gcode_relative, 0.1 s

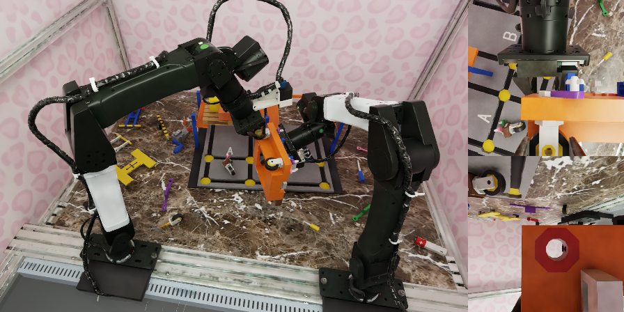R 264 -35 156, -30 82 -49, -93 -36 -3, 31. L 249 -16 267, 20 -46 -87, -93 -37 -2, 31. Camera -278 -32 746, 67 10 -74, 15 -99 0

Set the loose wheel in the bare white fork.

T1 G91 G1 X0.0 Y0.0 Z0.0 A0.0 B0.0 C0.0 S0.0
T2 G91 G1 X0.0 Y0.0 Z0.0 A0.0 B0.0 C0.0 S0.0
